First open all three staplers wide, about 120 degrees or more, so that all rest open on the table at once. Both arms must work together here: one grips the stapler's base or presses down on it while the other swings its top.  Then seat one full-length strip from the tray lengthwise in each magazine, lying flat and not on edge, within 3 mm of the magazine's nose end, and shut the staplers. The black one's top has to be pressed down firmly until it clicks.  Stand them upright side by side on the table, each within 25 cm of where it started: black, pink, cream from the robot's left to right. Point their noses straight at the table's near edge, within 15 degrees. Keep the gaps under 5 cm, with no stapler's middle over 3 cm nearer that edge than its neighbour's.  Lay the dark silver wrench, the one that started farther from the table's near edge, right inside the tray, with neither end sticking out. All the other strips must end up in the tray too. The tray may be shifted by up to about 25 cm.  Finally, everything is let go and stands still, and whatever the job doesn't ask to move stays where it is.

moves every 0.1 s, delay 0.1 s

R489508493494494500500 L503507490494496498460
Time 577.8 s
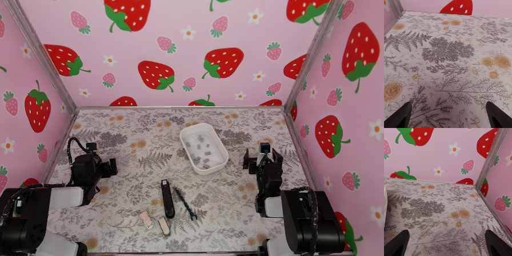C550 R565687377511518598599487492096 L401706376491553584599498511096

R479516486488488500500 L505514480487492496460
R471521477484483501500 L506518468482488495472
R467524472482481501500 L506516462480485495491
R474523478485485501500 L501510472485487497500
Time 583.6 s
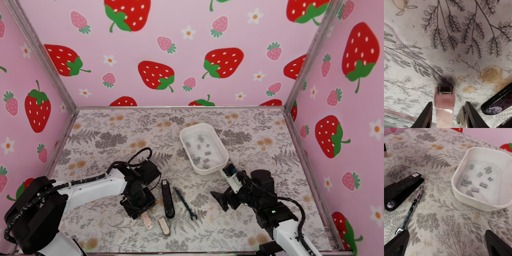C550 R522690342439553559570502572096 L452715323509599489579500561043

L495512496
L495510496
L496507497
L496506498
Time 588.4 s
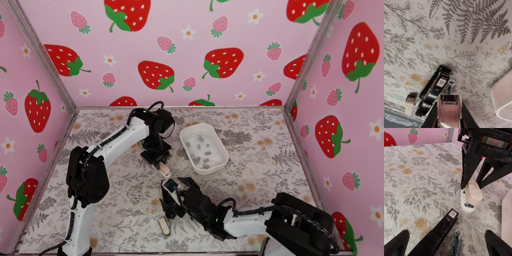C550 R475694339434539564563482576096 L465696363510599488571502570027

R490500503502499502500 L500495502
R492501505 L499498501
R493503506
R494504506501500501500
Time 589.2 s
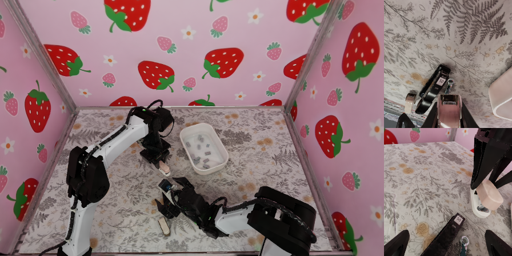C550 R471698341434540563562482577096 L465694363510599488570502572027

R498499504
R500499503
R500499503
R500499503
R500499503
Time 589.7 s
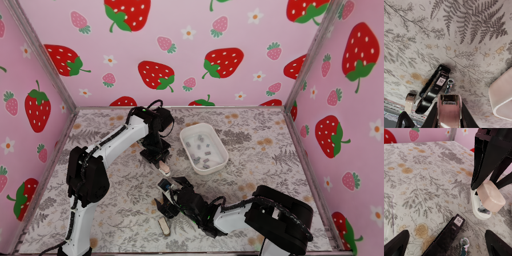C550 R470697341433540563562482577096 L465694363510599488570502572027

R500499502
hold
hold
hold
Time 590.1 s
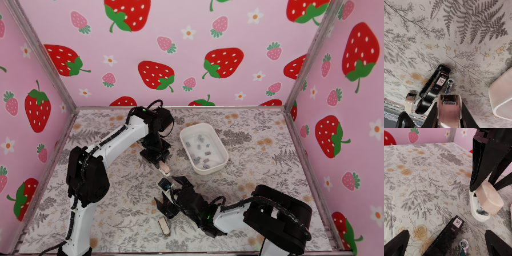C550 R470697342433538564562482576096 L465694363510599488570502572027

hold
R501502500
R501502500
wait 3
R497502504
R493502508
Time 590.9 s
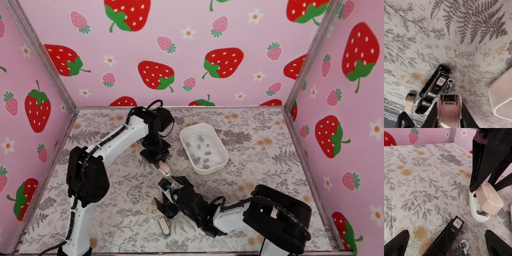C550 R470697342433538564562482576096 L465694363510599488570502572027

R490503511499500498500
R488501512
R491496508
R494495503
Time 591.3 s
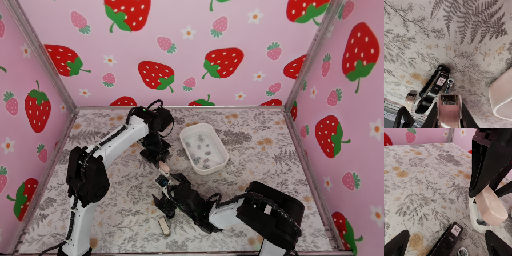C550 R467697346434538565563481575096 L465694363510599488570502572027

R496491500499499499500
R496486500
R497486499
R497486499 L502499499
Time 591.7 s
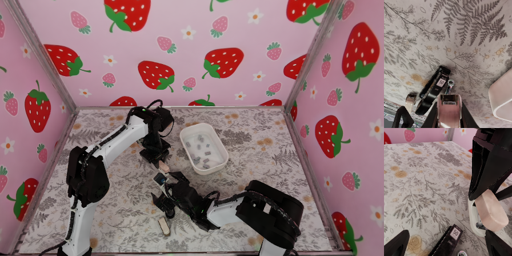C550 R467697347435540564563481575096 L465695363509599488570502572027

R498488499 L502499499
R498488499
R498488499
R498488499
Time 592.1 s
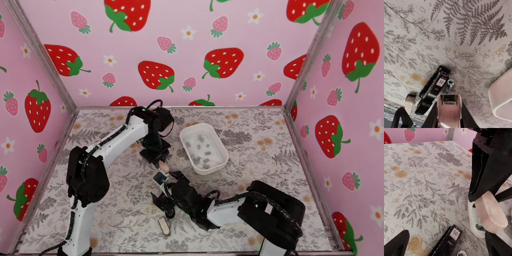C550 R467697347435541564563481576096 L465694363510599488570501572027

R498489499501499503500
R497491500501499503500
R497492500501499503500
R497493501
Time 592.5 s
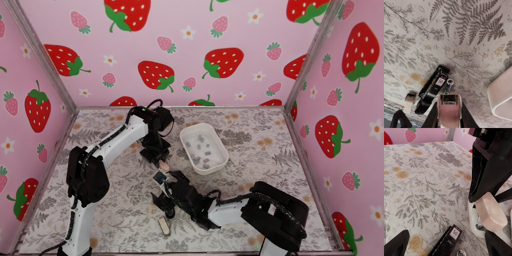C550 R467695346434541564562481576096 L465694364510599489570501572027

R499496501
hold
R502503500
R502504500
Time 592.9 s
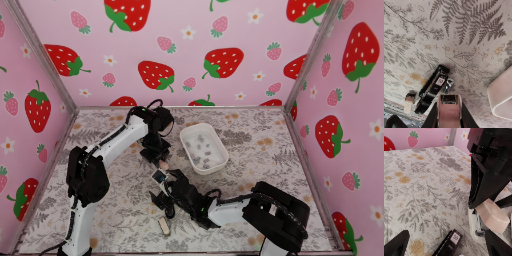C550 R466693346433538563562482576096 L465694364510599489570501572027

R502504500
R502505499
R502505499
R502505499
R502505499
R502505499
R502505499
R502505499
R502505499
R501504499
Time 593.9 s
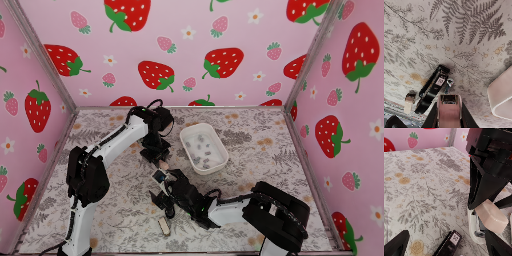C550 R466693347433538564562482576096 L465694364510599489570501572027

R501503500
R501502500
R500502500
R500500500500501498500
R500499500499500497500
R495484504502500502500
R490467508506500507500
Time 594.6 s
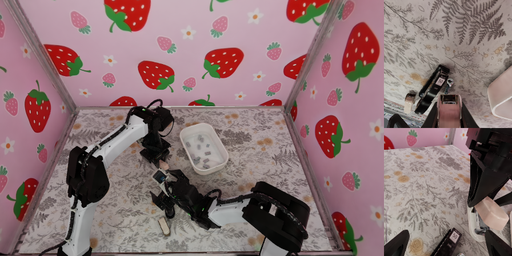C550 R466694346434540564562482576096 L465694364510599489570501572027

R484467511508500509500
R480471514509500511500
R476479519509500511500
R473488523509500509500
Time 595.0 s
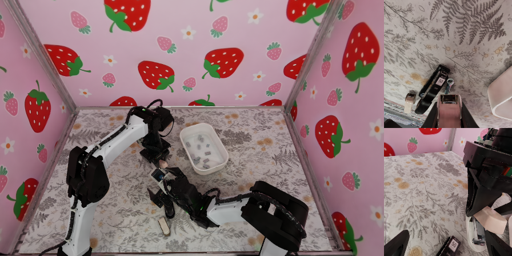C550 R463691348432534565563481576096 L465694363510599488570501572027

R478487520507500508500
R480485518506500508500
R482486515505499506500
R482491515504499505500
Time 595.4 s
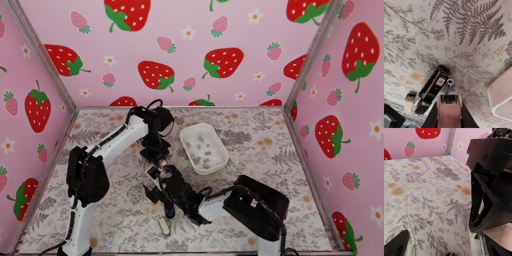C550 R458692354431528567564480574096 L465694364510599489570501572027

R484495513503499504500
R486496510502499503500
R487494509502499503500
R487493510502499503500
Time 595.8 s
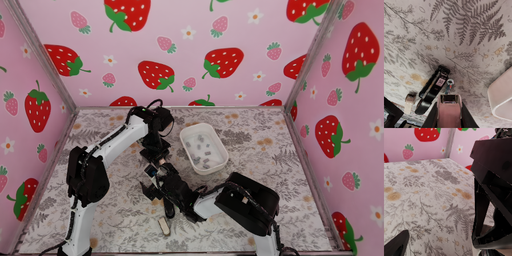C550 R455693356431526568565480574096 L465694364510599489570501572027

R489493509
R489493509 L502500498
R489493510 L503500497
R489493509 L502500497
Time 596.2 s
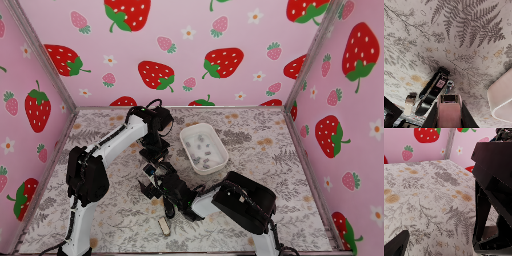C550 R454693357431526568565479573096 L464694364509599489569501572027

R491493508 L502500497
R493494506 L502499498
R493495504 L501499499
R493495503
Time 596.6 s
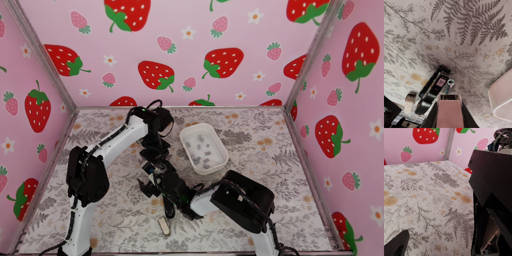C550 R453693359431525568565479573096 L465695363510599488569502572027

R493495503
R494496503
R496498501 L499499502
R498501500 L499499502
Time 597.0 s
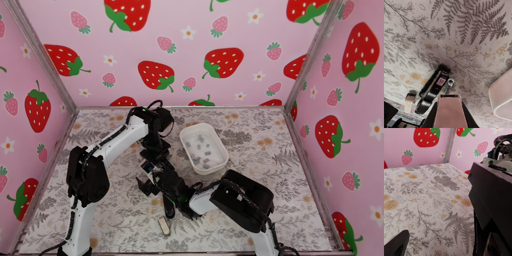C550 R452691359430523568565480573096 L465695363510599488570502572027

R499502500 L499499502
R500503500 L499499501
R500502500
R501503500
R501502500
R501502500
R501502500
R500502500
R500502500
R501502500
R500502499
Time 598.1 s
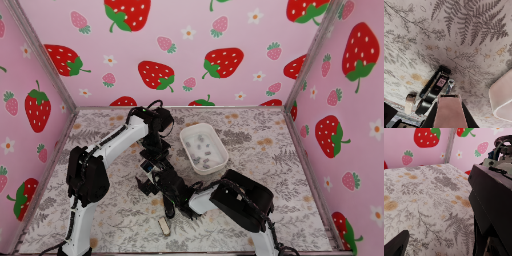C550 R452691360430523568565480574096 L465695363510599488570502572027

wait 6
R512499490
R523497480500501501500
R534496471500502502500
R528487478502503503500
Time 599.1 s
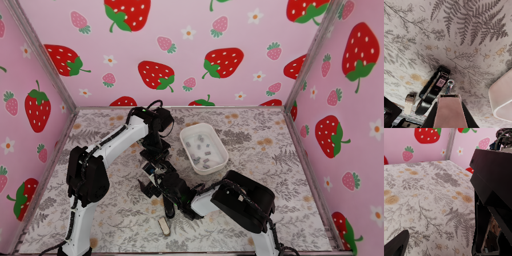C550 R457694355430526567564480574096 L465695363510599488570502572027

R527485478503503503500 L500498500
R528484476503502503500 L500498500
R534484469504502503500 L499498500
R526482477504502504500 L500498500
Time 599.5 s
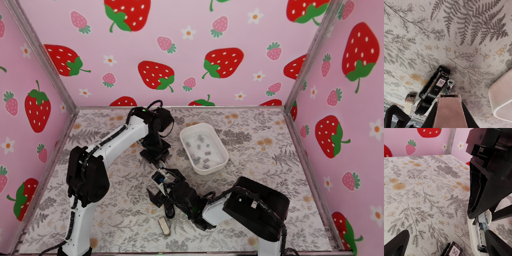C550 R464695348431529566563479575096 L465695363510599488570502572027

R524482477506499502460
R526482476508497500460
R530484471510495498460 L500498501
R526486475514492493460 L500498501
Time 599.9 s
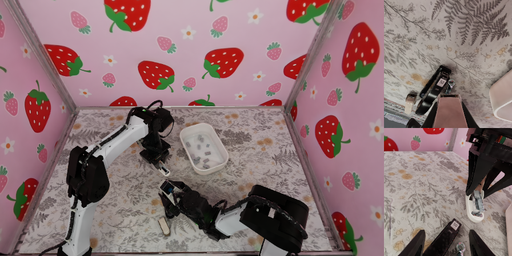C550 R474695339430530565560476576047 L465695363510599488570502572027

R521489482516490489460 L500498501
R520493486518489485473 L498499497502508499490
R521496486519487482490 L496499493502516499490
R524500488519487481500 L492500487502523499490
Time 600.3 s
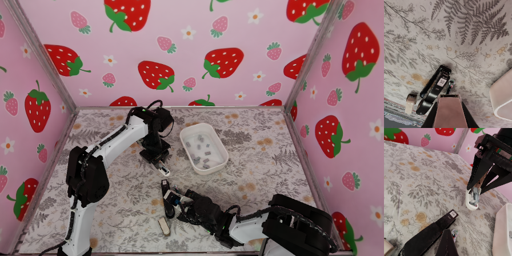C550 R479693333427531561547458578000 L464694362510599488573501569027

R525502488519486480500 L490503483502527500490
R524504487519486479500 L489506480501529500490
R524505485519485479500 L490507481501529500490
R524506485518485478500 L490507482501529500490
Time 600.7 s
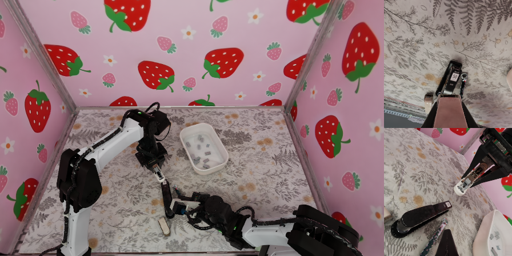C550 R486693331426534558531441575000 L461693357509599486585500552027

R525508485518485478500 L490507483502529501490
R525509485518485478500 L490508484502528501490
R525513484517484478500 L490509485502528501490
R525514484517484477500 L493512491504527500490
